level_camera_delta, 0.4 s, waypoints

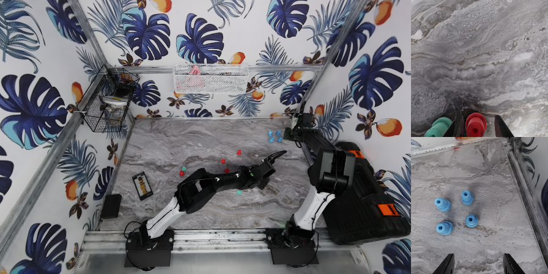R 478 761 621, 15 78 61, 97 0 -23, 47. L 285 831 398, 47 76 44, 69 -1 -73, 33. Camera 884, 0 78 63, 100 1 0

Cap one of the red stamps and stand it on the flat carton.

R500500500500500500501 L494515499499500503501
